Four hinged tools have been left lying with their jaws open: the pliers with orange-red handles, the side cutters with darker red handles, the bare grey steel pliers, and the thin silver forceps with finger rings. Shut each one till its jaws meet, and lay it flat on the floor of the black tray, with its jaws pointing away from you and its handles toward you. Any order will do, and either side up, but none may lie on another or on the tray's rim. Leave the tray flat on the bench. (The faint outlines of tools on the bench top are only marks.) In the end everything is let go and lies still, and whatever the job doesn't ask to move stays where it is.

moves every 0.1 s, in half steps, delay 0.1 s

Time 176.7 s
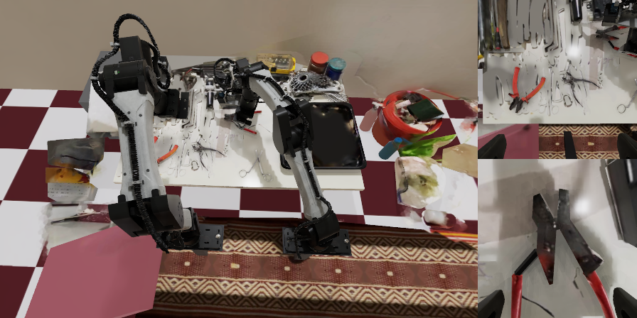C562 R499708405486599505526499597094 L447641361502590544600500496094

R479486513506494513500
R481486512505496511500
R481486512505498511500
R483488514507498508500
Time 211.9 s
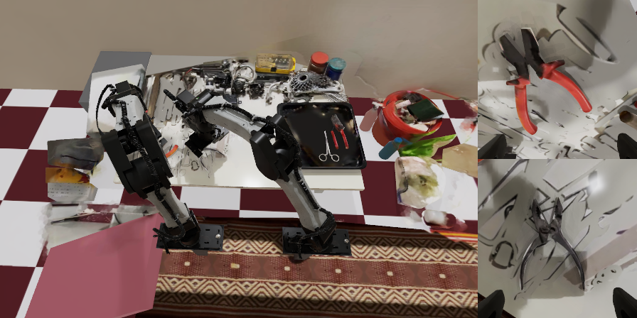C562 R467699367493600506570501572093 L416693369491599513431484571094

R506512498 L498540492496472489500
R506504500 L501528491496484493500
R506504500 L503522489494490494500
R506504500 L504520484494492494500
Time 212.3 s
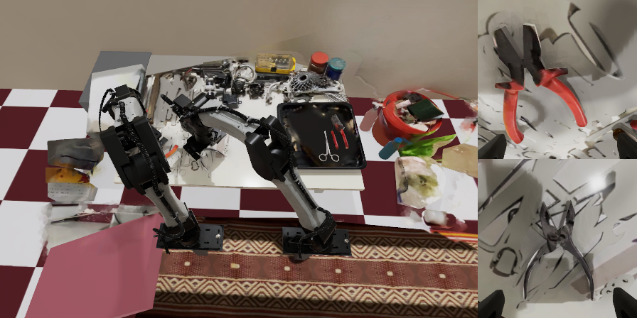C562 R465703366495600504568500573093 L414698371492599513420485559094

R506504500 L505520484492494494500
R506504500 L505520482492494494500
R506502500 L505520482492496494500
R504500501 L505518484492496494500
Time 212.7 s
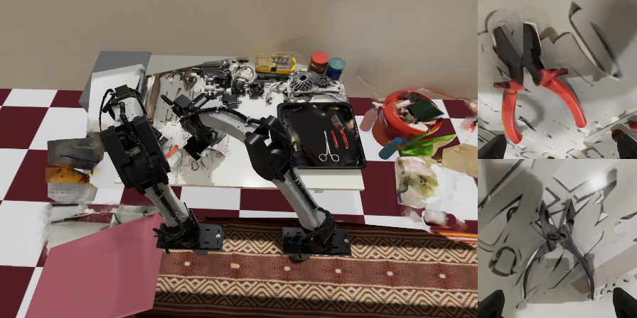C562 R465703365496600504568500573093 L414699371492599513419486557094

L503510489494498495500
R499496502 L503504491
R499496502 L504500493
R499496502 L504500493
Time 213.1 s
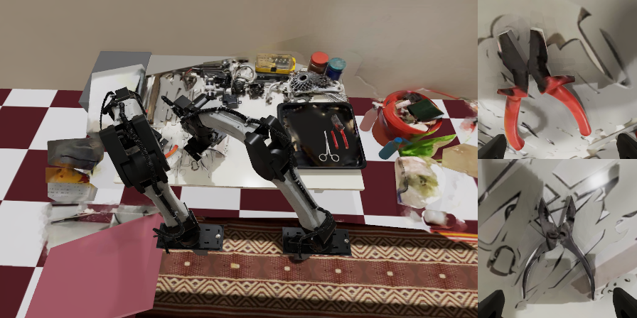C562 R465704365496600503568500573093 L414701370493599512418488556094

R499496502 L505500494
R498496501 L503500495
R498496501 L503500495
R499496502 L501500498
R499496502 L501500498
hold
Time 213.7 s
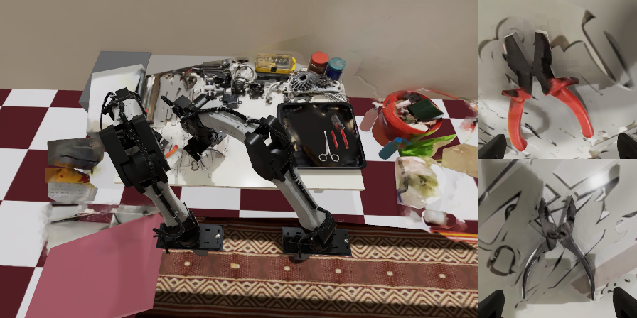C562 R465704365496600503568500573093 L415701369494599510418489557094

R498496501
R498496501
R498496501
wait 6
R500502500
R499508498498500499500
R501512498
R503518497
R503524497496500495500
R505526494496500495500
R506532494494500494500
R506538494493500492500
R508540493493500492500
R508546493493500490500
R508552493491500490500
R510552493491500490500
R508552493491500490500
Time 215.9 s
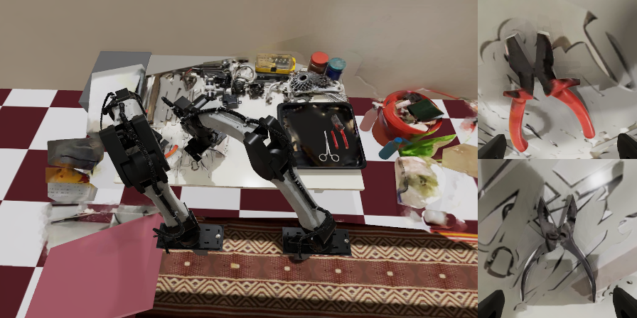C562 R466705365497600502568500573093 L415701369494599510418490557094

R508550493491500490500
R508548491493500490500
R508548493493500490500
R508546493493500492500
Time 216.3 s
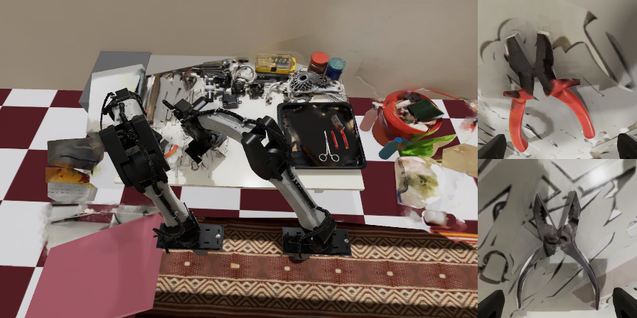C562 R466708364499600501568500573093 L415701369494599510418490557094

R507544496493500492500
R508546493493500492500
R510550491491500490500
R508546493491500492500
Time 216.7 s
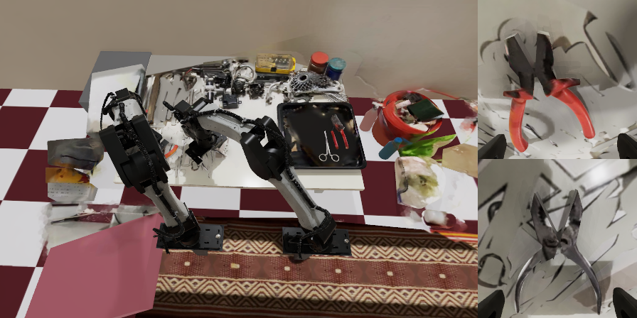C562 R466709364500600500568500573093 L415701369494599510418490557094

R510550491491500490500
R510550491491500490500
R510546491493500490500
R510546491493500490500
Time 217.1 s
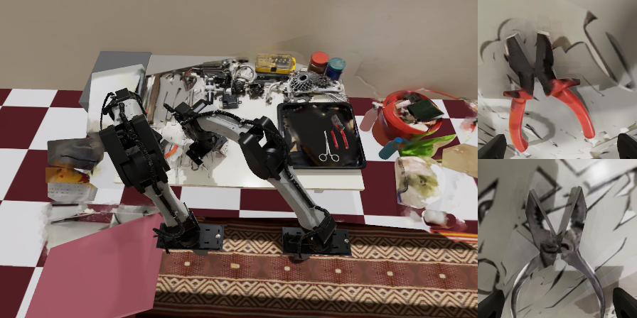C562 R467711364501600499568500573093 L415701369494599510418490557094

R500500500500500500500
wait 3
R499502498500500500460
R499502498500500500460
R500502500500500500460
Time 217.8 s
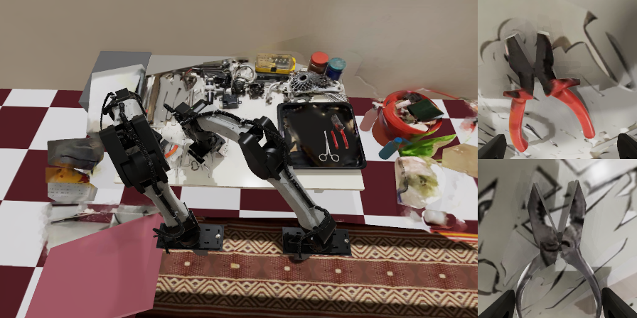C562 R467712364501600499568500573064 L415701369494599510418490557094

R502502499500500500460
R500502500500500500460
R499502498499500498463
R501502498499500498463
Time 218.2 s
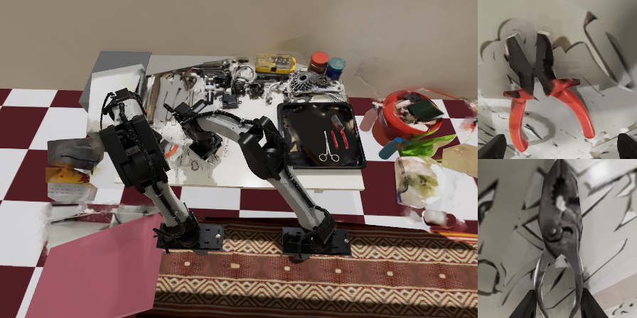C562 R466712364501600499568500573038 L415701369494599510418490557094

R502502499500500500463
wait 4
R501486498
R501468498
R506436500
R513404500499502498490
R560398505500512500490
R611408506500522500490
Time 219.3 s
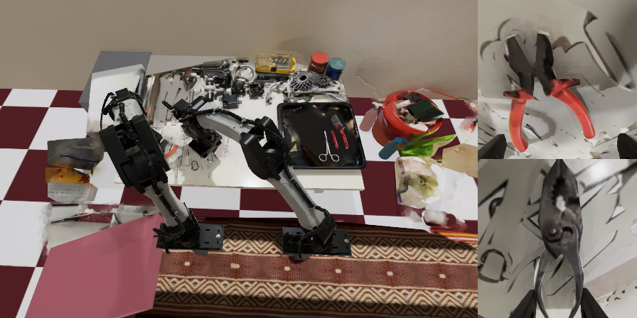C562 R467707364501600499568500573037 L415701369494599510418490557094

R647440503497530497490
R642460513502532501490
R580480515506520505490
R527492513508510506490
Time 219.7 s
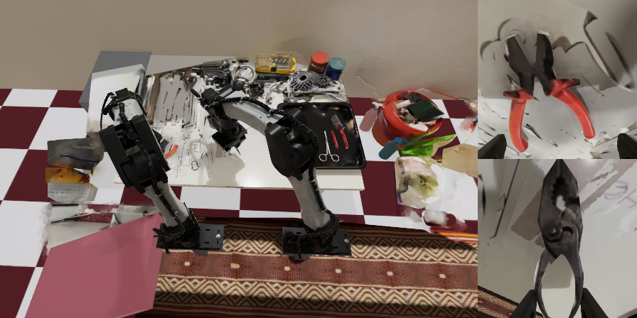C562 R490700364504600495579500562037 L415701369494599510418490557094

R489490512509500508490
R483486507508498506490
R487482504506500505490
R488482502506500505490
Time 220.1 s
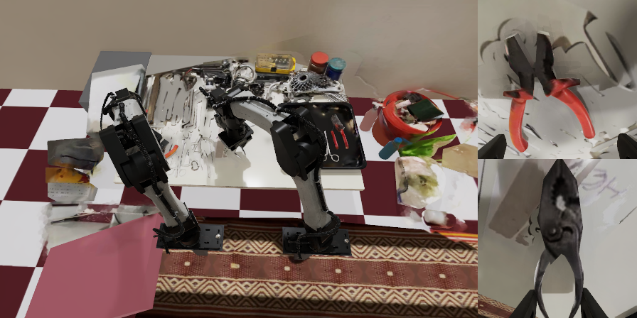C562 R493701366503600496580500560037 L415701369494599510418490557094

R490482501506500505490
R490482501506500505490
R492482500
R494484500
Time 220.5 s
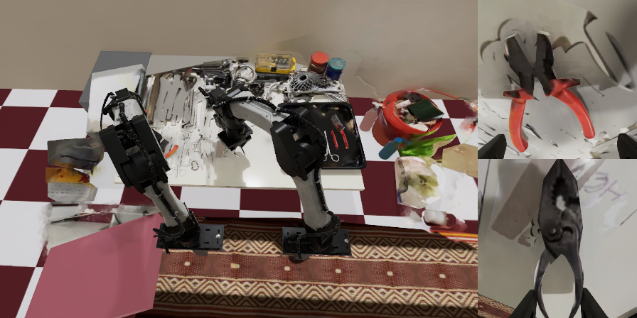C562 R492700366502600497580500560037 L415701369494599510418490557094

R496488501
R499494502
hold
hold
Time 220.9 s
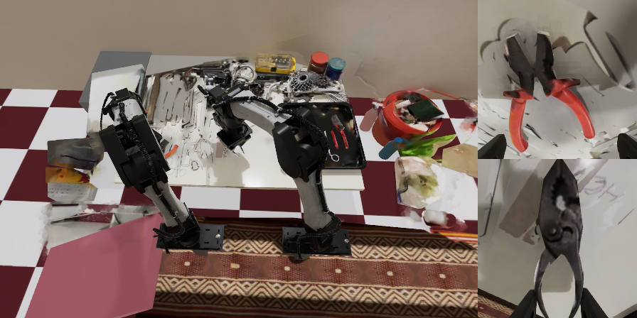C562 R491698366501600498580500560037 L415701369494599510418490557094

hold
R514500506500504500490
R530500510500506500490
R578500524500518500490
R622500538500528500490
R655500549500536500490
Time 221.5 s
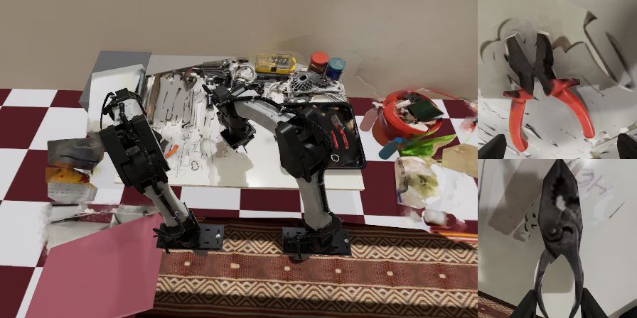C562 R497698367501600498583500555037 L415701369494599510418489557094

R661500553500536500490
R655502549500532500490
R649504544500528500490
R651504542500526500490
